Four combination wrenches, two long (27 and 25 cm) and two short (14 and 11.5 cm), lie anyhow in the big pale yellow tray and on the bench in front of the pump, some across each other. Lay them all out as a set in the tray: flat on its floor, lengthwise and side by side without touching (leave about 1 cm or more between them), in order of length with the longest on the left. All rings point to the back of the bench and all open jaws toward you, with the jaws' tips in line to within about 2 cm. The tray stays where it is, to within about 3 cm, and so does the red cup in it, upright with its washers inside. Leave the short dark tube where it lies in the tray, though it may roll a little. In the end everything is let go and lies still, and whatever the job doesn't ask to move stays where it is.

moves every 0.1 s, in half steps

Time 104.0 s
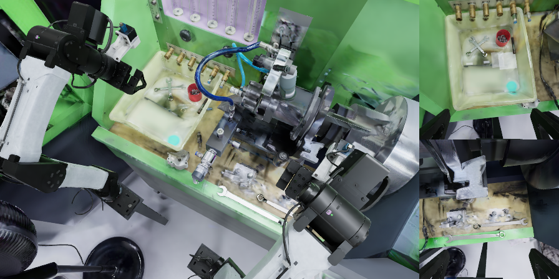C566 R560638283526588540583501445095 L447638360527588540583500445095

L502508514501492499500
L506516527503486500500
L511540550501474499489
L517560569500464500489
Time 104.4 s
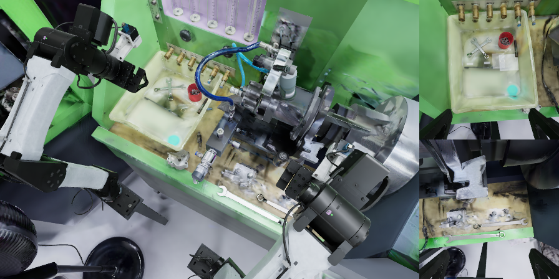C566 R560638283526588540583501445095 L447640363525588541586499448090

L525590589496454501483
L532606602496446501488
L533616609494442500483
L531616607496438498489
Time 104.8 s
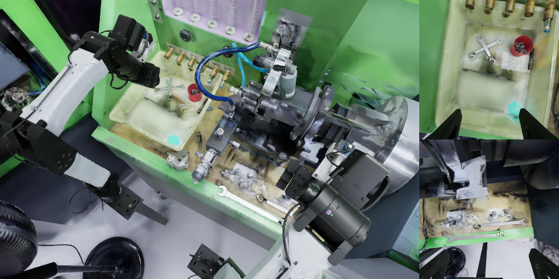C566 R560638283526588540583501445095 L452659375514591538594499467068

L530614609499438499483
L531614604499440499489
L530616597496444498484
L529614593497448497490
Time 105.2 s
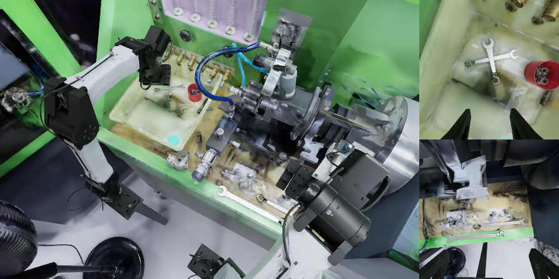C566 R560638283526588540583501445095 L458684391501595533600500497045

L524598582503458497489
L522588567504466499494
L512570546506478500500
L507556531506486500500
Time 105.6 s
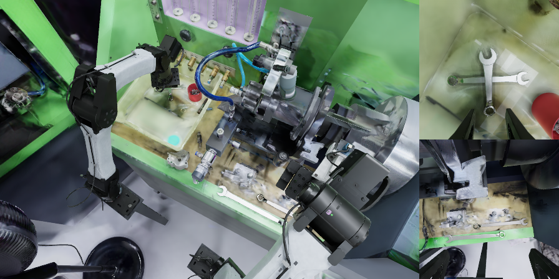C566 R560638283526588540583501445095 L461700400497595531599499511037

L501536516504492502500
L496528504501494504500
L493524498497496506500
L492522494495496507500
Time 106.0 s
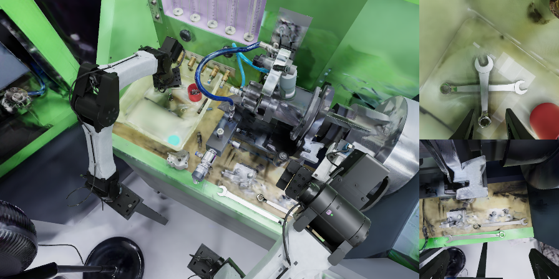C566 R560638283526588540583501445095 L462702402498594533599497513037

L490520493495498507500
L490516493495498507500
L490516493495498507500
L490516493495498507500
L492516491495498507500
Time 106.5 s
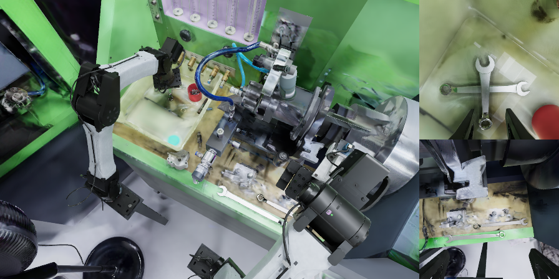C566 R560638283526588540583501445095 L462703402497594533599498513037

L493512493497498506500
L495506491
L496502493
L497500497
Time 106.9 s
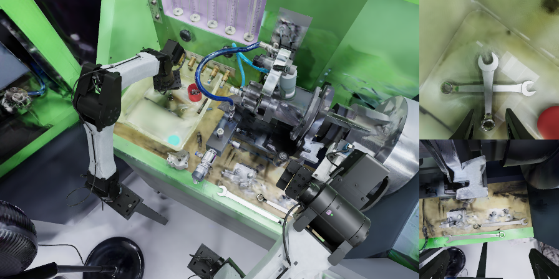C566 R560638283526588540583501445095 L461704401495595532599501514037

hold
hold
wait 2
L501512501503500497500
L504528502
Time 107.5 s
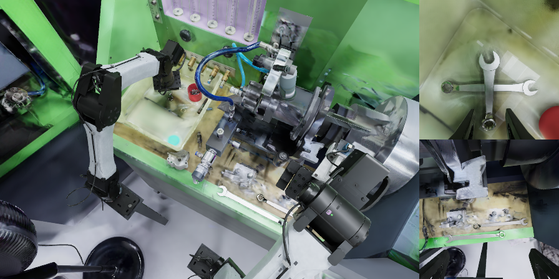C566 R560638283526588540583500445095 L461704400495595531599501514037

L503540497
L504540499
L506538503
L505534506
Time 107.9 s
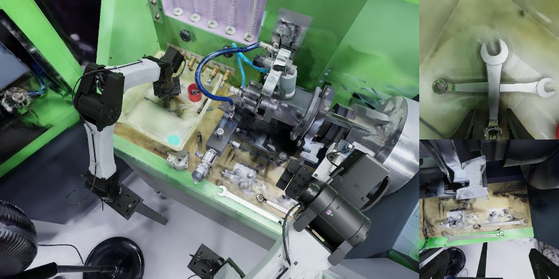C566 R560638283526588540583500445095 L460711398494595531599501514037

L507528507503500497500
L505528506
L504528502499502499464
L501528499499502499464
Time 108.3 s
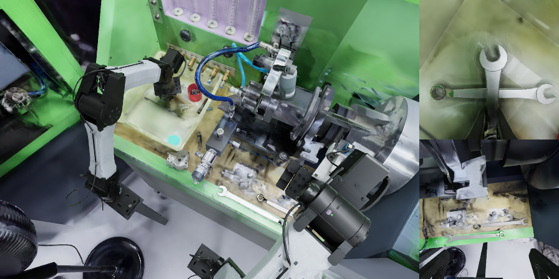C566 R560638283526588540583500445095 L460711400494594534599501515013

L503526494496502498486
L505526493494502497491
L502526493494502497491
L502526493494502497491
L500520489493502498491
L499512484492502500491
L495486480489500500491
L491458476487496501491
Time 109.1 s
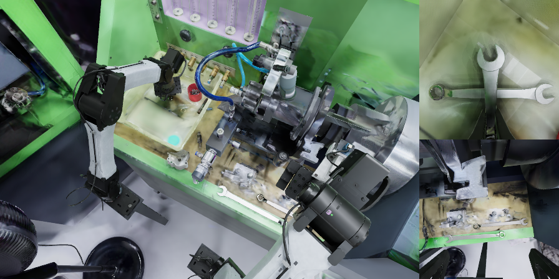C566 R560638283526588540583500445095 L460711399493594532599502515010

L490420468489476500491
L493384466492456497491
L499388460500422494491
L503402451506394492491
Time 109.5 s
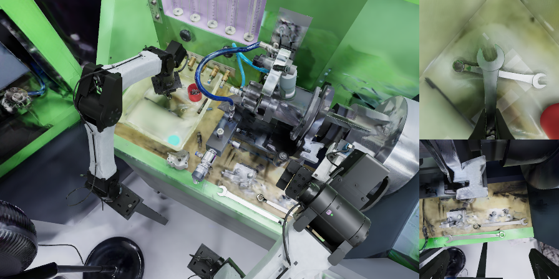C566 R560638283526588540583500445095 L460701395487596524593503536010

L501440436505378493491
L496468428500370492491
L494498437500378492491
L495526447500390492491
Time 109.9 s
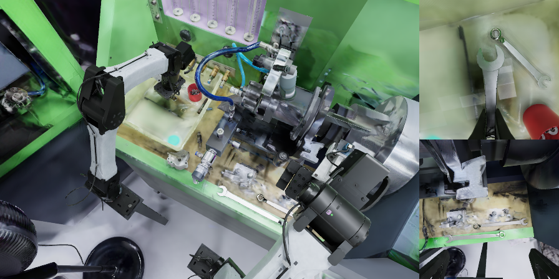C566 R560638283526588540583500445095 L462697387480597517564500577010

L494552464499424496491
L497568473497454497491
L497560479494476500491
L500542489496488498491
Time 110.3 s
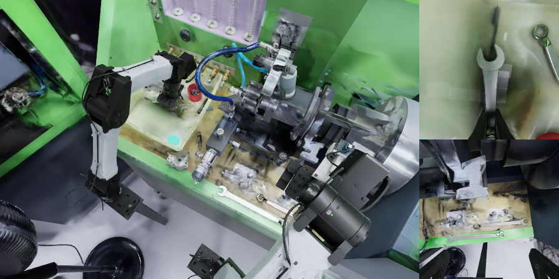C566 R560638283526588540583500445095 L460706382476597509537501593010

L504520496
L504508496
L503504494
L500504492
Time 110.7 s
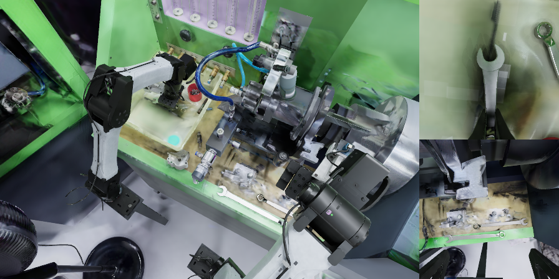C566 R560638283526588540583500445095 L460708382476597510536499593010

L500504492
L500504492
L500502492
L499502493
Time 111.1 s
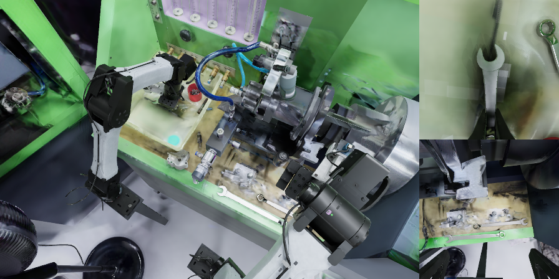C566 R560638283526588540583500445095 L460708382477597509536500593010

L497502494
L499500496
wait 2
L500508500
L500520503
